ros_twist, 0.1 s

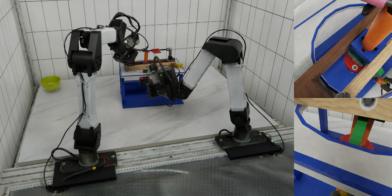R 358 -5 112, 92 29 -26, 32 -95 7, 12. L 412 66 213, 47 -49 -74, -72 -70 0, 0. Camera -759 259 685, 85 -19 -49, -22 -98 0

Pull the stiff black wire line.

right_twist: {linear: {x: -0.010, y: -0.002, z: 0.002}, angular: {x: -0.01, y: 0.09, z: -0.05}}
right_gripper: {position: 0.007}
left_twist: {linear: {x: 0.000, y: 0.000, z: 0.004}, angular: {x: 0.00, y: 0.00, z: 0.00}}
left_gripper: {position: 0.000}
